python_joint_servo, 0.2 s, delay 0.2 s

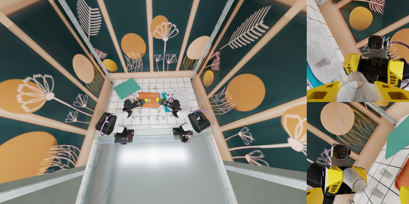R joints 30 78 21 64 -33 58, 273 -56 219, 47 88 8, 54 -21 -82, 71. L joints -24 79 23 60 44 -63, 272 58 212, 38 -93 4, -46 -15 87, 31. Camera -167 -11 946, 49 0 -87, -3 -100 -2
right.servo_j([0.531, 1.365, 0.358, 1.112, -0.584, 1.020])
right.gripper.move(0.071)
left.servo_j([-0.411, 1.387, 0.398, 1.046, 0.766, -1.102])
left.gripper.move(0.031)

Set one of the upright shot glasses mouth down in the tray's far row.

right.servo_j([0.576, 1.462, 0.422, 1.295, -0.625, 1.114])
right.gripper.move(0.070)
left.servo_j([-0.439, 1.455, 0.377, 1.337, 0.732, -1.247])
left.gripper.move(0.018)
